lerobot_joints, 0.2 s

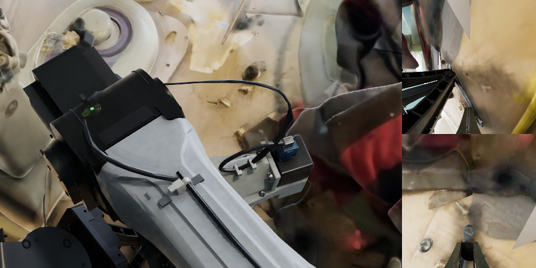R joints 57 136 110 -71 16 105, 269 27 17, 17 -24 -96, -73 -68 5, 15. L joints -53 94 18 36 -18 73, 241 70 13, 68 -41 -61, -55 26 -79, 0. Camera 62 -56 808, 34 14 -93, 39 -92 0
{"right_j1.pos": 57.4, "right_j2.pos": 136.1, "right_j3.pos": 110.1, "right_j4.pos": -70.9, "right_j5.pos": 15.6, "right_j6.pos": 104.8, "right_grip.pos": 17, "left_j1.pos": -53.4, "left_j2.pos": 93.7, "left_j3.pos": 18.0, "left_j4.pos": 36.1, "left_j5.pos": -17.7, "left_j6.pos": 72.7, "left_grip.pos": 0}

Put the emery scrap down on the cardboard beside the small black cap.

{"right_j1.pos": 57.3, "right_j2.pos": 134.4, "right_j3.pos": 112.5, "right_j4.pos": -72.1, "right_j5.pos": 15.8, "right_j6.pos": 104.2, "right_grip.pos": 13, "left_j1.pos": -53.0, "left_j2.pos": 93.3, "left_j3.pos": 18.6, "left_j4.pos": 33.3, "left_j5.pos": -16.5, "left_j6.pos": 73.1, "left_grip.pos": 0}
